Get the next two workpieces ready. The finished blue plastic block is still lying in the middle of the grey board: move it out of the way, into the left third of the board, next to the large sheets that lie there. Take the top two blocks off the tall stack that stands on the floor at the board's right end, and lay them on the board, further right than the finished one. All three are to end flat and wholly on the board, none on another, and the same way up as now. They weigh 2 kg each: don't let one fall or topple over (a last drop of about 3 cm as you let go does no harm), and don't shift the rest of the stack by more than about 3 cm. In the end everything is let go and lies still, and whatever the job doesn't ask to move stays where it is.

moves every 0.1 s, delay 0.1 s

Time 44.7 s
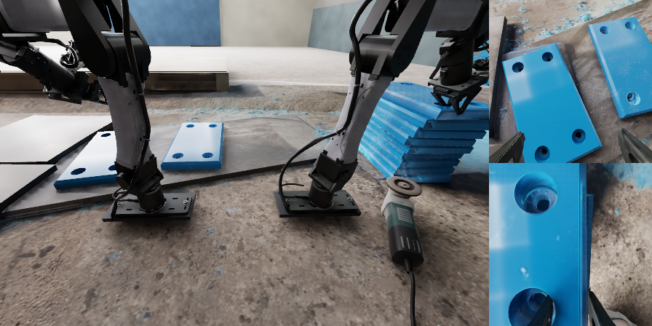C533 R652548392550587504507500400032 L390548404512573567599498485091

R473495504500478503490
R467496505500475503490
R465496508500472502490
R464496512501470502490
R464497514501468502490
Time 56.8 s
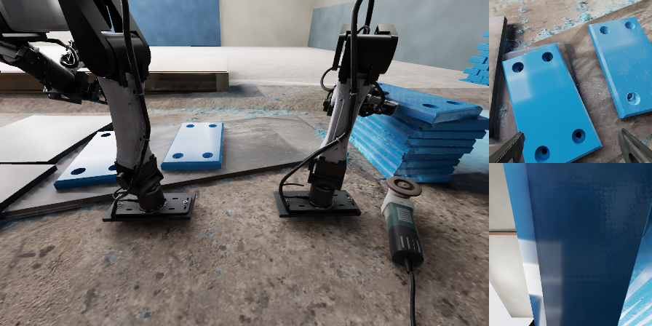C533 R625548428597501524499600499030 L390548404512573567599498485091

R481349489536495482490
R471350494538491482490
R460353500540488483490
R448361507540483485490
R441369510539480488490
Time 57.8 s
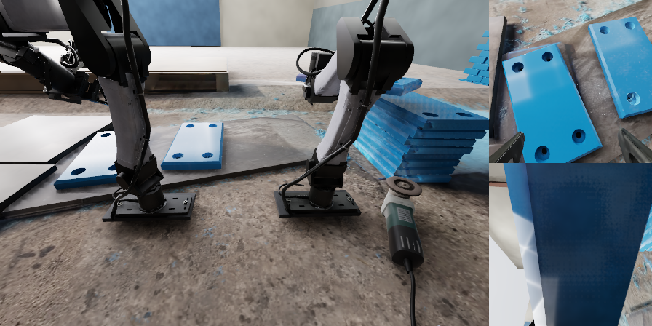C533 R590538449578501563501600496030 L390548404512573567599498485091

R439384490539476502490
R441383486540475503490
R443381485541473505490
R446380483541472506490
R448378481540471507490
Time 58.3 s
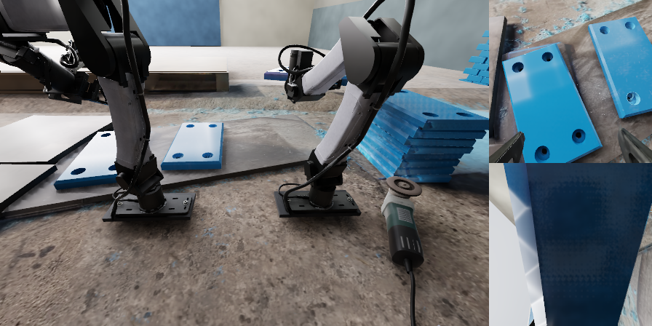C533 R563535456552501585502600498030 L390548404512573567599498485091

R455388481537472509490
R460397482533474510490
R467419487526477511490
R472438491520481512490
R478449495517486512490
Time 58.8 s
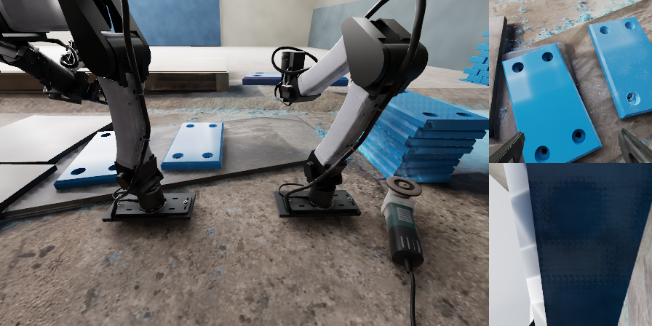C533 R545544458522512597502599487030 L390548404512573567599498485091

R481454502515489513490
R484453510517492513490
R485450515519494512490
R488447518521497512490
R490444521524499511490
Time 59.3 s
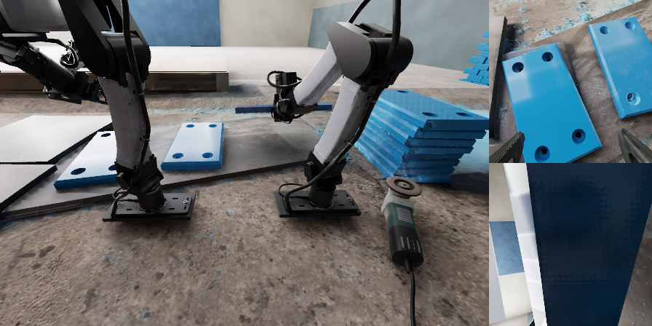C533 R538573456506540592505592460030 L390548404512573567599498485091

R495437523528502511490
R497432525530504510490
R499429527530505509490
R500430528530506508490
R501426526529506507490
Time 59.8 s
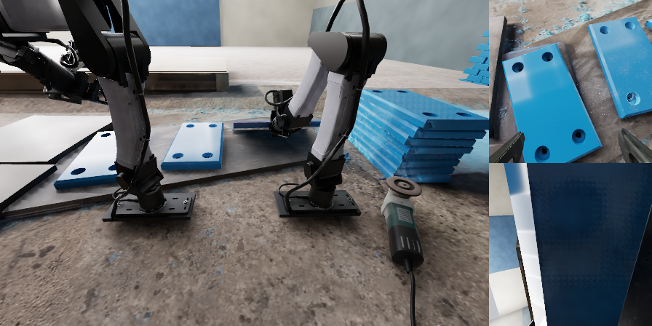C533 R536585456502542591503591458030 L390548404512573567599498485091

R501423524527506507490
R502422523526505507490
R501422523526505507490
R501421523526505507490
R500421522526505507490
R500421523527505507490
R501421523527505507490
R501422523526505507490
R501422523526505507490
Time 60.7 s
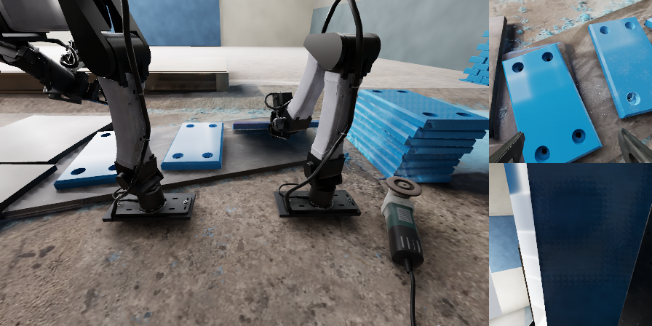C533 R536586457502541591503591459030 L390548404512573567599498485091

R500431521524505506490
R500441520521504505490
R500448519519504505540
R501454517518504504540
R500463515515503503540
R501473512511503502522
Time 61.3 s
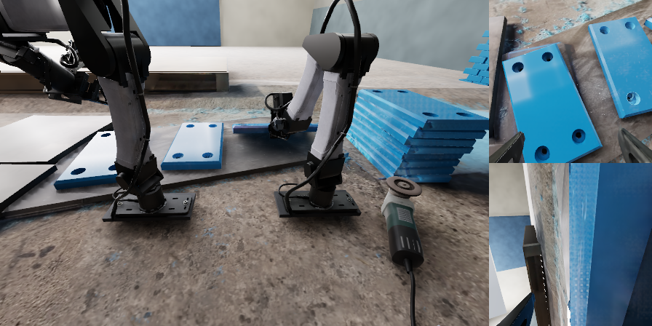C533 R536584458502537593502593463076 L390548404512573567599498485091

R502485510504503504516
R503495508499504505505
R502491501497503506500
R501483498498503506500
R500471495502503507500
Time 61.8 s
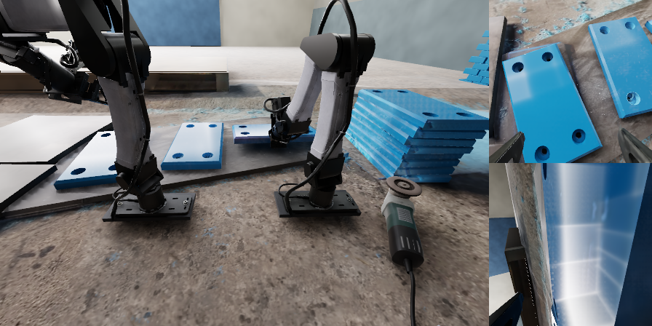C533 R538594453505552585503585447092 L390548404512573567599498485091

R499465492505502507500
R498465488506502507500
R498467486507502506500
R497468483506502506500
R497470480505501505500
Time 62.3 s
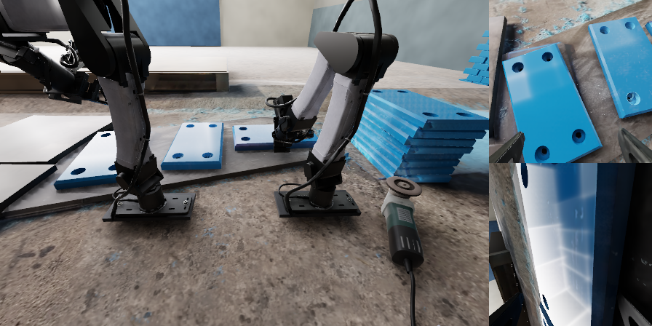C533 R539591444504557582499582443092 L390548404512573567599498485091

R500476472499501502500
R502481467495501500500
R501463482496501501500
R499448498497501502500
R496433517496501503500
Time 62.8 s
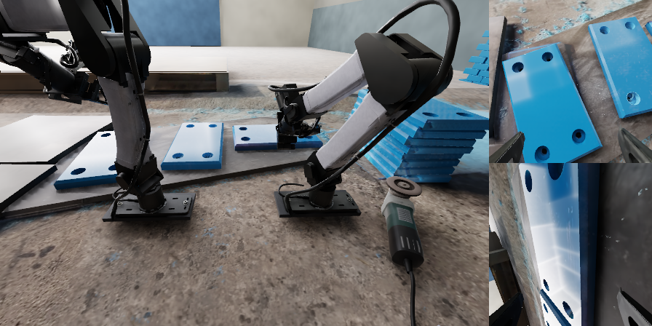C533 R540582432505567574500574433092 L390548404512573567599498485091

R494429525494500504500
R495431529491501505500
R495435528489500504500
R496456521494500504500
R496475513500499504500
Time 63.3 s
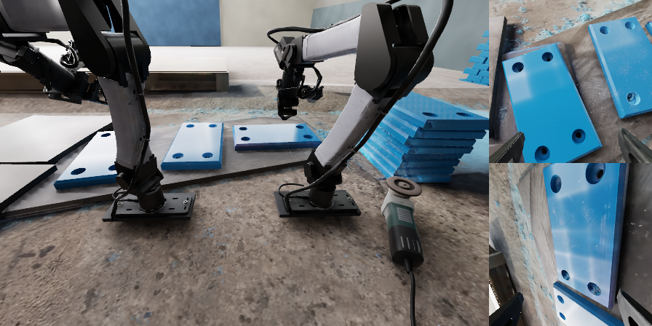C533 R538557441504578563498563422092 L390548404512573567599498485091

R499492503
R500496501
R501495502
R501495502
R502495502
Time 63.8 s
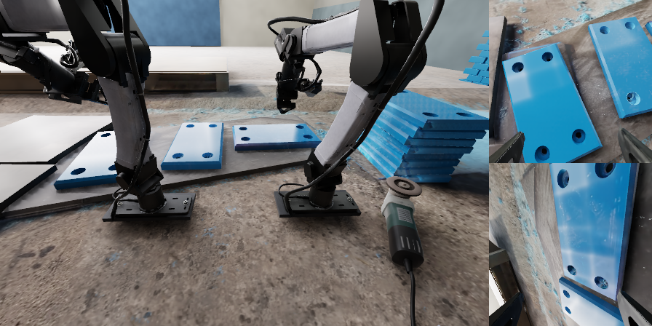C533 R537556441502578562498562422092 L390548404512573567599498485091

R502494502
R502494502
R502494502
R502494502
R502494502
R501495502
R500497501
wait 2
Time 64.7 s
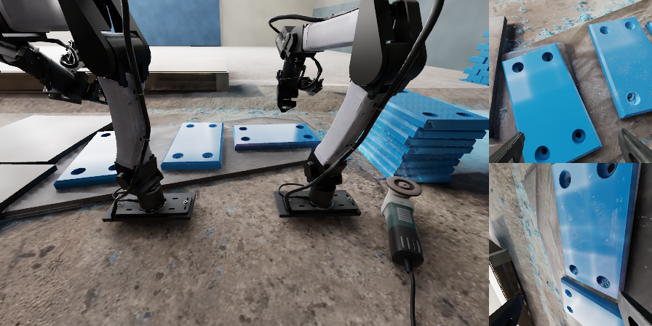C533 R538555442502578563497563422092 L390548404512573567599498485091

hold
hold
hold
hold
hold
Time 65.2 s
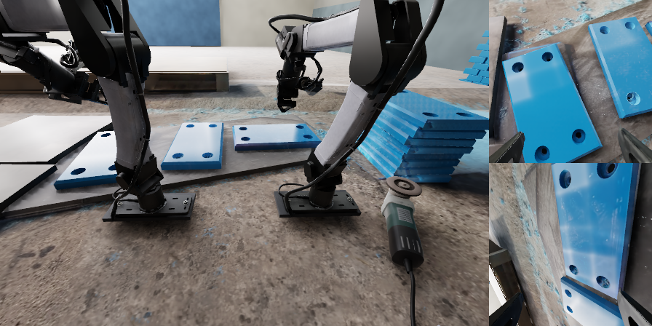C533 R538555442502578563497563422092 L390548404512573567599498485091

hold
hold
hold
hold
hold
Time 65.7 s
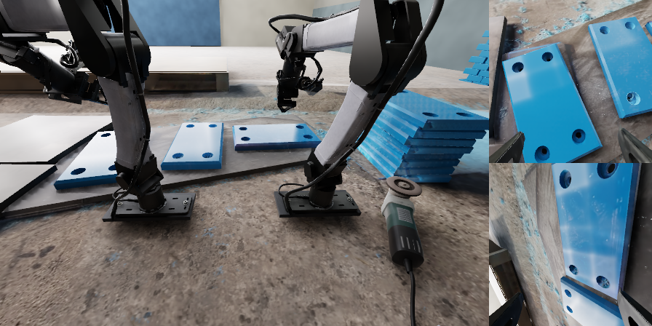C533 R538555442502578563498563422092 L390548404512573567599498485091

done
